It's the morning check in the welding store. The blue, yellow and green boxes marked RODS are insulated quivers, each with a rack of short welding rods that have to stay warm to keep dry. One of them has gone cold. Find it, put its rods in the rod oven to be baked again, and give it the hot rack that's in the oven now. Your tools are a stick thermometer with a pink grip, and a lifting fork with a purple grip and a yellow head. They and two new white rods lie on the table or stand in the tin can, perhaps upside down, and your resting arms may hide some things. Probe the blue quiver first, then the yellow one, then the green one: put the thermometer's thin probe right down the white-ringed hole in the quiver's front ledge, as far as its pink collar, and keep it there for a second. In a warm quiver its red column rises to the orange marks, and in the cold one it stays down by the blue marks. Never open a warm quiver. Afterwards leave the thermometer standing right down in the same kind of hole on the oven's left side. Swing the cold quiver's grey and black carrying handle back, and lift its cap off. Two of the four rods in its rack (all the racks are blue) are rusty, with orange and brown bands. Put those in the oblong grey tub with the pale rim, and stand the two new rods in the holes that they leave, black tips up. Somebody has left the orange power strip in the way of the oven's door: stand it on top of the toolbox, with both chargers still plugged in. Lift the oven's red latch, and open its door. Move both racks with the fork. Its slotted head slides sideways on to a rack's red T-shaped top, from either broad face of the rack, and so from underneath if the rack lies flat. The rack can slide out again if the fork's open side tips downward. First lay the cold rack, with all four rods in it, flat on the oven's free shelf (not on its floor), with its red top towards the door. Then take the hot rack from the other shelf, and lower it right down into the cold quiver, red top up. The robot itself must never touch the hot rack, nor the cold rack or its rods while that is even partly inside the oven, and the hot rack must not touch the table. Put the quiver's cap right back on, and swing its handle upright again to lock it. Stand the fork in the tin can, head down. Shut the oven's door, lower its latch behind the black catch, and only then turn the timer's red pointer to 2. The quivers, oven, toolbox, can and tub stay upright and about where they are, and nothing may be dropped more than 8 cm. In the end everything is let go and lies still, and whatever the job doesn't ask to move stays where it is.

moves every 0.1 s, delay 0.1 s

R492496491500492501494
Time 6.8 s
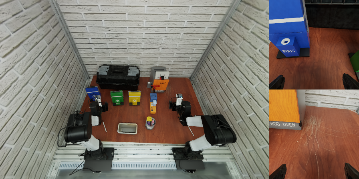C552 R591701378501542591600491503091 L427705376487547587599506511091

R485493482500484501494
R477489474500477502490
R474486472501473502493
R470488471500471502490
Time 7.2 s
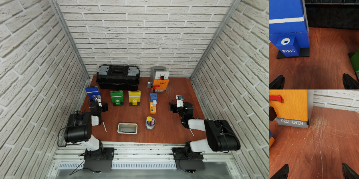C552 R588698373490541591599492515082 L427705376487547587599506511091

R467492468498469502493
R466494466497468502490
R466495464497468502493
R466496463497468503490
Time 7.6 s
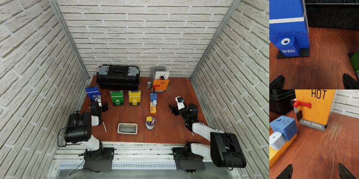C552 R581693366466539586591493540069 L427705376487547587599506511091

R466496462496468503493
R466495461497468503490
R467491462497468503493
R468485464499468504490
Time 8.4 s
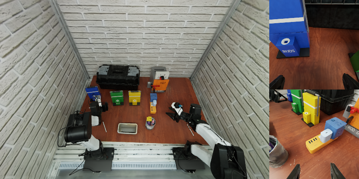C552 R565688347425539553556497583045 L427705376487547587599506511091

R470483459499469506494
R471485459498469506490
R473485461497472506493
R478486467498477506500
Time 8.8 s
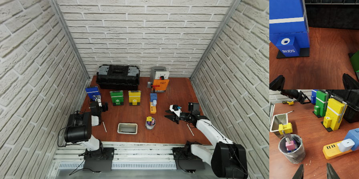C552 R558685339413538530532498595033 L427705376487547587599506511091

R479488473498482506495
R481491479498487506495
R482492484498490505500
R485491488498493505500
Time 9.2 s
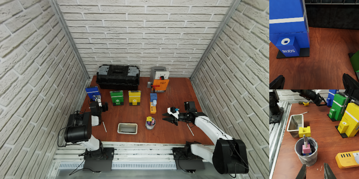C552 R552684333408537515516499599027 L427705376487547587599506511091

R487492491498494505500
R488493491497495505500
R488494491497495505500
R488495490497495504500
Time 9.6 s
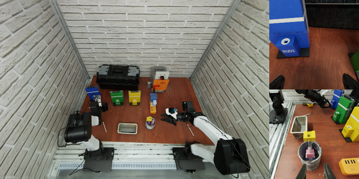C552 R549683331407536511511498599027 L427705376487547587599506511091

R491496491497496504500
R494496492496497504500
R497496493496498503500
R497496493496498503500
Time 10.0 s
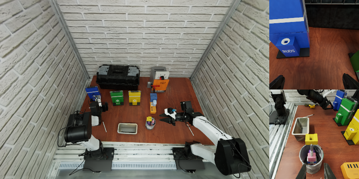C552 R547683331407535509509497600027 L427705376487547587599506511091

R497497493496498503500
R497497493496498503500
R497497493497498503500
R498497494497498503500
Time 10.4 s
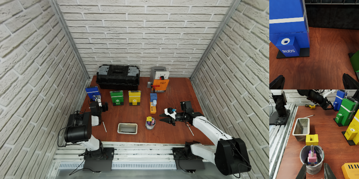C552 R546682330407535508508499600027 L427705376487547587599506511091

R499498495498498502500
R500499497
hold
hold
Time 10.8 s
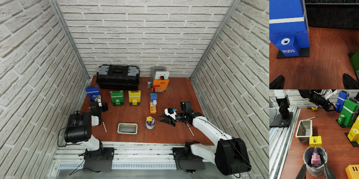C552 R546682329406533506507502600027 L427705376487547587599506511091

hold
R500500502
R500500502
R500500502
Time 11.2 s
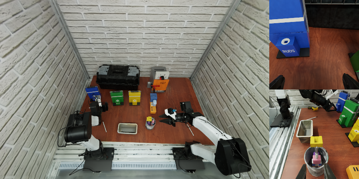C552 R546682329406533505506502600027 L427705376487547587599506511091

R500500502
R500500502
R500499502
R495501503
R489503504502499499500
R485505504501499498500
R484510504500499497500
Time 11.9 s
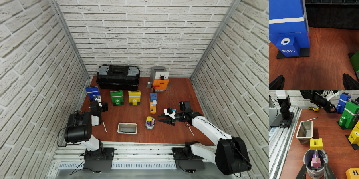C552 R543681329405532503503499600027 L427705376487547587599506511091

R490510504499501496500
R496509504499503497500
R500506504500503497500
R501506502500503498500
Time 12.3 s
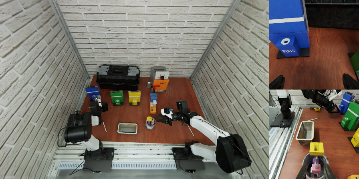C552 R540682329406533502502499600027 L427705376487547587599506511091

R501505501499502498500
R501505501499502498500
R501504501
R500504500
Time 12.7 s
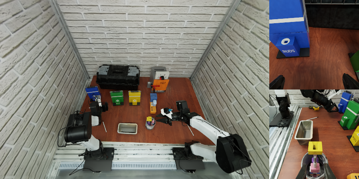C552 R540683330406534503503500600027 L427705376487547587599506511091

R495504500
R490504500
R486504501
R485504504
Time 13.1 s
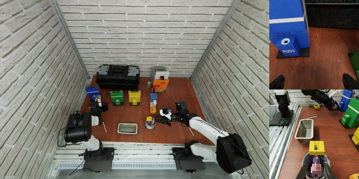C552 R538685329406535502503500600027 L427705376487547587599506511091

R490502505
R495500506
R499498506501502501474
R500499504501501500474
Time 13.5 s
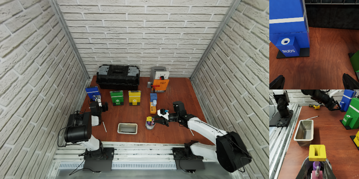C552 R536686329406535503504500600019 L427705376487547587599506511091

R500500502501500500491
hold
hold
hold
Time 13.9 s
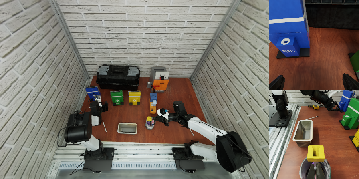C552 R536686330406535504504500600003 L427705376487547587599506511091

R500488501
R500476500
R500457500
R500440500
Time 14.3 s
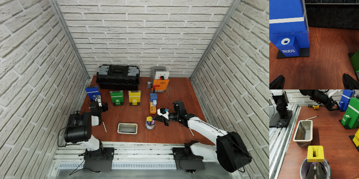C552 R536684330407536504504501600003 L427705376487547587599506511091

R500433498
R501435494
R502460491496500499499
R503481490495500499499
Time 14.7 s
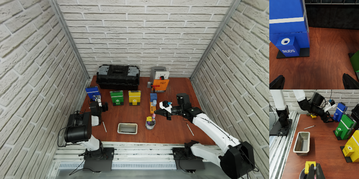C552 R535663333406534506505496600003 L427705376487547587599506511091

R502496490495500499499
R501498493496500499499
R501495495
R500494496
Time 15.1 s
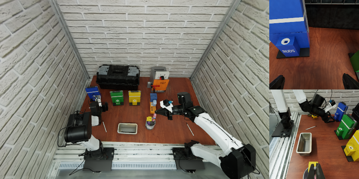C552 R536662331407535505505500600003 L427705376487547587599506511091

R500493497
R499493498
R499493500
R500496501
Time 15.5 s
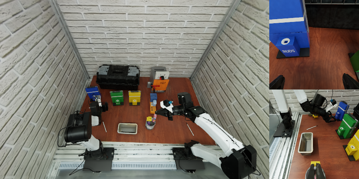C552 R536661330407535504505501600003 L427705376487547587599506511091

R500498501
hold
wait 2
R508480493494502505499 L503483495506502495500
R515460486487504509499 L507467489512503490500
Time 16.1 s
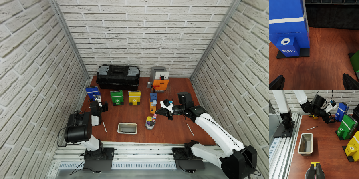C552 R536660330406535504505501600003 L427704376488547587599505511091

R517442481482505513499 L509451484517505486492
R515435479478505516499 L512444484520506484492
R506440482474504516499 L514446484519507482491
R501445487471505516499 L515452483518508481495
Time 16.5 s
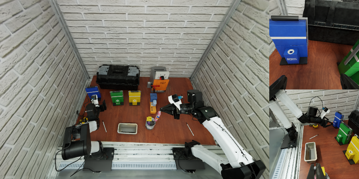C552 R540640325403522508511515598003 L429687371495529596599492507082

R493446495471505516499 L516453482517508481493
R488443502473506517499 L515453482517508480495
R480440509475507517499 L516451482517509480493
R475438516476509517499 L514452482517509480495
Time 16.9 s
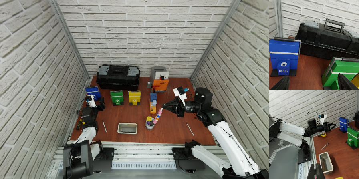C552 R538627323401512508512540591003 L432673367503511599597477499074

R468437525477511518499 L514453481517509481493
R464439533477513518499 L514452481518508481495
R459443539477514518499 L514448481519508481493
R457444543477515518499 L513445480520508481495
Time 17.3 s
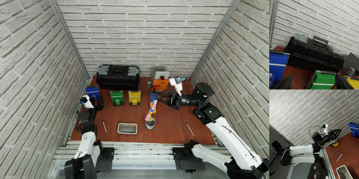C552 R526610326400500510508561578003 L435658361510492599591461488066

R456447545478516518499 L512443480521508481493
R455448545479517519499 L513442480521508482495
R460457543481516518499 L512445481520507483493
R465466540482515517499 L508446482519506485495
